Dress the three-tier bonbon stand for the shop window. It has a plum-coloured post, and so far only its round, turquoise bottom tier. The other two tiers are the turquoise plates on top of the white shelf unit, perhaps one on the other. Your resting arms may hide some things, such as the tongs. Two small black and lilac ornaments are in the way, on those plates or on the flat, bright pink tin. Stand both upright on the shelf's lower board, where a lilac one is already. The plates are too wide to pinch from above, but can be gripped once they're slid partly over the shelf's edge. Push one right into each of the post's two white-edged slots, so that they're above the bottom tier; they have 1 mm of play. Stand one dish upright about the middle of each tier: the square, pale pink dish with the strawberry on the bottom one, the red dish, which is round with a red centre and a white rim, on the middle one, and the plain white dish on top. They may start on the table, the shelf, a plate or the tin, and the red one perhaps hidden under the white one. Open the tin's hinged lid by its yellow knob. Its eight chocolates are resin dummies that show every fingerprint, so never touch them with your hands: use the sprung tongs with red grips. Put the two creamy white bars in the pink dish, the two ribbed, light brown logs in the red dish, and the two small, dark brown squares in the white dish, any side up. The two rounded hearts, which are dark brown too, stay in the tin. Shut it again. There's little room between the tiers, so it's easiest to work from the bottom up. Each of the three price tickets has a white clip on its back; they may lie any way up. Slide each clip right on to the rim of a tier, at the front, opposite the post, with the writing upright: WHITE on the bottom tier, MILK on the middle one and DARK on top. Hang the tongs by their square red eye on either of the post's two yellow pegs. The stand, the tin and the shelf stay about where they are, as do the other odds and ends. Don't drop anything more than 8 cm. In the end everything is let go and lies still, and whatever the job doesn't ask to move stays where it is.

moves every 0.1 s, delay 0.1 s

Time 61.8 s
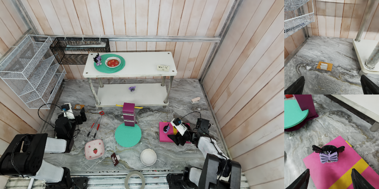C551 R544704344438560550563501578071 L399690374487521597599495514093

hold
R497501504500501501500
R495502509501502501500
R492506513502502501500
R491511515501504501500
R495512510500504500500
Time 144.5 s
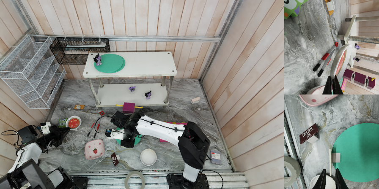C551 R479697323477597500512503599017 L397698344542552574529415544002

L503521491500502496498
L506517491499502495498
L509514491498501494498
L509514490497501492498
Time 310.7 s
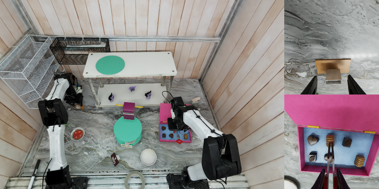C551 R548702348499599516600500504020 L389716397501600494600498494050

L500510497
L500509498
L500507498
L500506498499501502495
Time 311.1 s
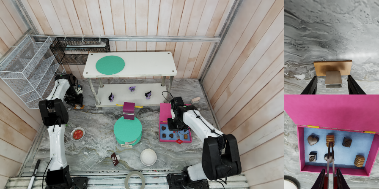C551 R548702348499599516600500504020 L389718397502600493600498494050

L499505498499501502495
L499505498499501502492
L500504498499501502492
L500503498499501501492
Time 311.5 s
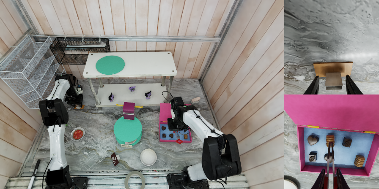C551 R548702348499599516600500504020 L388719397501600493600499494040

L500501499499500501492
L499499500500500501492
L499499500500500500492
L499499500500500500492
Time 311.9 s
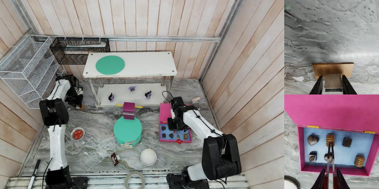C551 R548702348499599516600500504020 L389719397500600492600499493029

L500499500500500500493
L500499500500500500495
hold
hold
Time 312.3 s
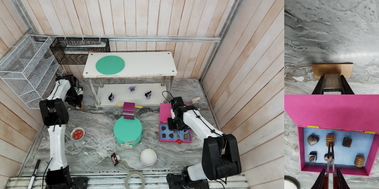C551 R548702348499599516600500504020 L389719397500600492600499493026

L500499500500500500506
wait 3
L501491497
L502483493501501499500
L505478492504504497500
L508474492507506495500
L513467496514511492500
L516462503522514489500
L520460500525516487500
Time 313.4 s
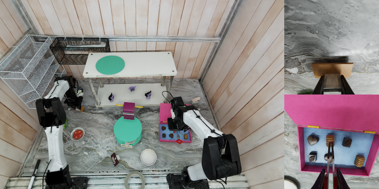C551 R548702348499599516600500504020 L392716390505600493599494486026

L522460499526516487500
L523464495526517486500
L523469491525517486500
L524473487525516485500
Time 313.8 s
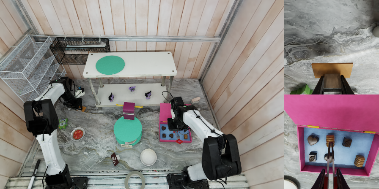C551 R548702348499599516600500504020 L399708383517598508594485470026

L525474486525516485500
L526475485525516485500
L527476485526516486500
L527478483526516486500
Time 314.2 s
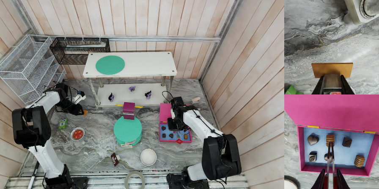C551 R548702348499599516600500504020 L406705373532593519587479456026

L527480482526516485500
L527480481527517485500
L527481481527517485500
L528482479527517485500
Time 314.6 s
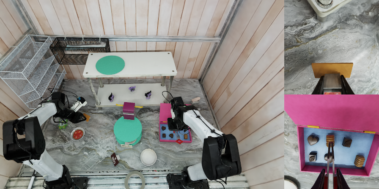C551 R548702348499599516600500504020 L413704363547584528578476442026

L528483479528516485500
L528484478528516485500
L527485477529516485500
L526485478530516486500
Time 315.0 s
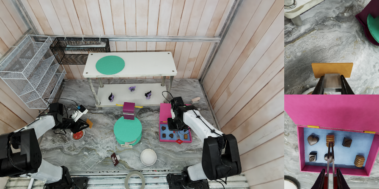C551 R548702348499599516600500504020 L420704352561572534567478429026

L525486477530516486500
L524487477531517486500
L523488477532517486500
L522491477533516486500
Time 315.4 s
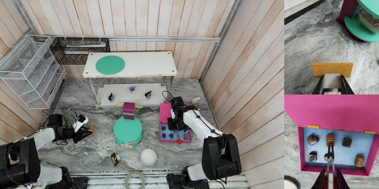C551 R548702348499599516600500504020 L427706342573557538555485418026

L521492477534516487500
L517495481529513488500
L513496486525511490500
L511498489519509491500
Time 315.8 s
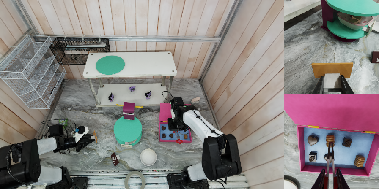C551 R548702348499599516600500504020 L432709335582541539544495410026

L509496491516507492500
L507496492512505493500
L505496492508503494500
L505497492506502494500
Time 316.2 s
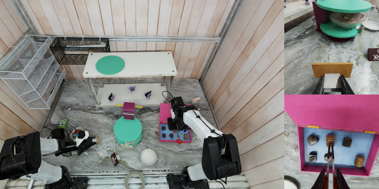C551 R548702348499599516600500504020 L433711332586536537540499408026

L505497492504502494500
L505498491503501493500
L504498492502501493500
L504497492503501494500
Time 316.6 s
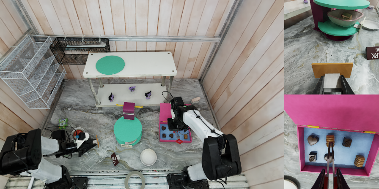C551 R548702348499599516600500504020 L434713330586535536540496408026

L504494495504501494500
L503492496505501495500
L503491496505501495500
L503491496504501495500
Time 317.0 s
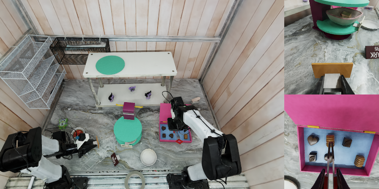C551 R548702348499599516600500504020 L434714330586535536540496408026

L503491496504501495500
L503492497504501495500
L502494498503501497500
L501496500503501498500
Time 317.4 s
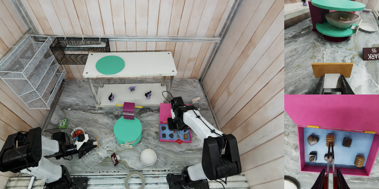C551 R548702348499599516600500504020 L435712329588531536539496408026

L500498501
hold
hold
hold
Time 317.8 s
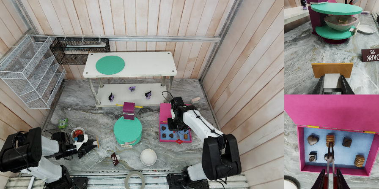C551 R548702348499599516600500504020 L435711329589529536539498408026

hold
L499504502500499501500
L499508503501499502500
L499512503
L500514500
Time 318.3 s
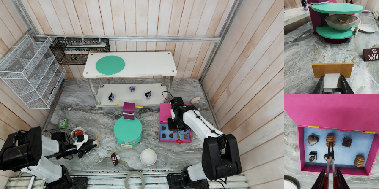C551 R548702348499599516600500504020 L435713330588529537539500408026

L500512500
L500510500
L500510500
L500509499
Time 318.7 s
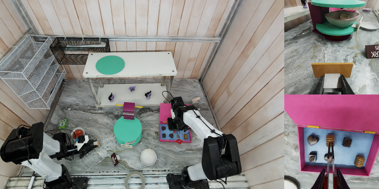C551 R548702348499599516600500504020 L435715330588529537539501408026

L501509497497500500500
L501510496496500500500
L501508497496500500500
L501505498
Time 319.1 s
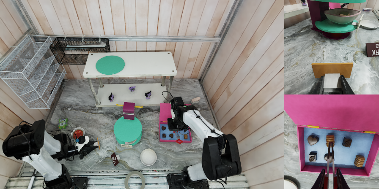C551 R548702348499599516600500504020 L435718329588529536539497408026

L500503500499500501509
L500503500
L500503499
L500503499
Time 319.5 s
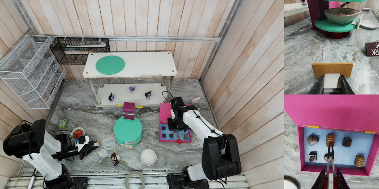C551 R548702348499599516600500504020 L435718329588529537539498408026

L500503499
L500503500499500501514
L500502500
L500502500499500501495
L499503500499499501492
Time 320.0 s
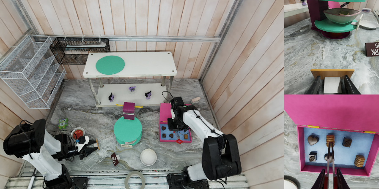C551 R548702348499599516600500504020 L435718329589528537539498408034

L499503500499499501492
L499502500
L500502499
L500502498
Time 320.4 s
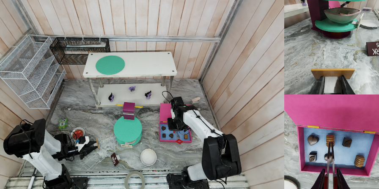C551 R548702348499599516600500504020 L435718330588529537539499408027

L500502498
L500502498
L500501498
L500501499
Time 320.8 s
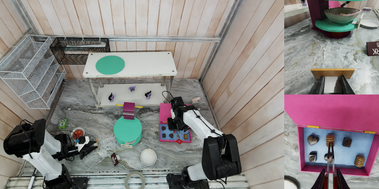C551 R548702348499599516600500504020 L435718330588529537539500408027

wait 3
L500501499498500500506
L500501499498500500506
hold
hold
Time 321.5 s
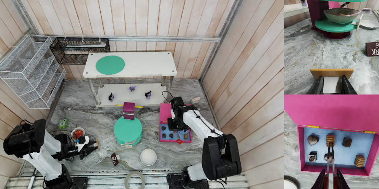C551 R548702348499599516600500504020 L435718329589528537539499408032

hold
hold
L500502500499500501512
L500502500499500501512
L499502500500500501507
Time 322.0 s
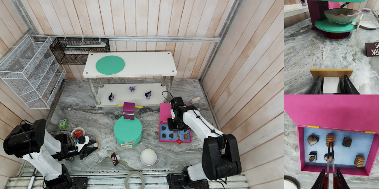C551 R548702348499599516600500504020 L435718329589528537539498408043

L499502501
L499502501
L499502501
L499502501
L499502501
L499502501
L499502501
L499502501
L499502501
L499502501
L499502501
L499501498499500501500
L499499496498500501500
L498496494
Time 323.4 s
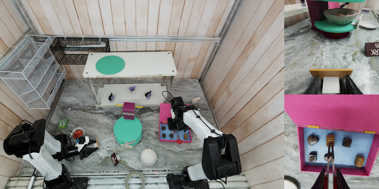C551 R548702348499599516600500504020 L435718329589529536539498408043

L497493494498501500500
L496489495
L495485497502502498500
L494482499504501498500
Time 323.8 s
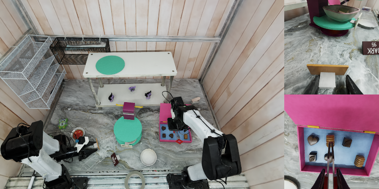C551 R548702348499599516600500504020 L433717327588533535539492408043

L494481500504501498500
L493483501497497499495
L492486502491493501495
L491487503487490502492
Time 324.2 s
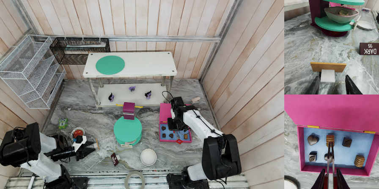C551 R548702348499599516600500504020 L431714326586536535542489410039

L491489504484487502492
L493491503482486502492
L494492502483485502492
L494492503484485502493
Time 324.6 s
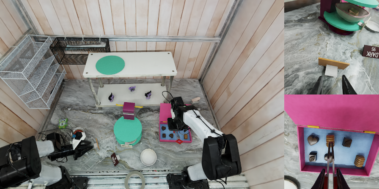C551 R548702348499599516600500504020 L428712327578548540555479419028

L496493504485486503500
L497494504486486503500
L498494505487485503500
L498494506488485504500
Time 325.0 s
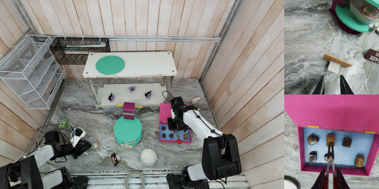C551 R548702348499599516600500504020 L426711327569559542567471432025

L498494507488485504500
L498494507489484504500
L497493509490484505500
L497490511492484505500
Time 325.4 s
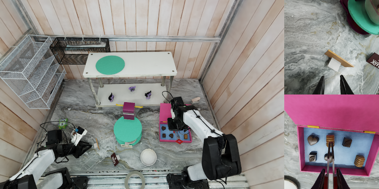C551 R548702348499599516600500504020 L426712326558570541578466447025

L498488513493483506500
L498486515495483506500
L499484516496483506500
L498484517496482505500
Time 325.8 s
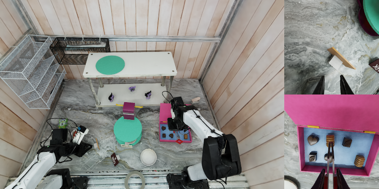C551 R548702348499599516600500504020 L427712326546580539587468463025

L500483516497483505500
L501483516498483505500
L503483515498483505500
L503484515498482504500
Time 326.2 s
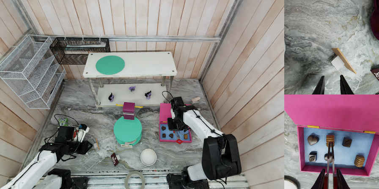C551 R548702348499599516600500504020 L427711326533587537594473480025

L504484515497482504500
L505485514497482504500
L506485513498483504500
L507486512498483504500
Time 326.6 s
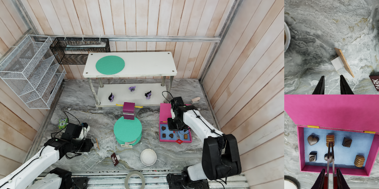C551 R548702348499599516600500504020 L428710326521592532598479496025

L507486512498483504500
L508487512498483504500
L509487511498483504500
L509489510498483504500
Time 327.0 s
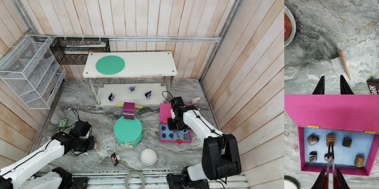C551 R548702348499599516600500504020 L429710326508596527598488513025

L509490509497483504500
L509491509497484504500
L510492508497485504500
L511493509498488503500
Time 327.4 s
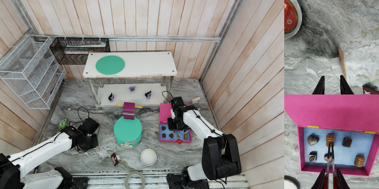C551 R548702348499599516600500504020 L431709326497598520596497528025

L511494509498490503500
L510494509500494501500
L510494509501496500500
L510494509501498500500
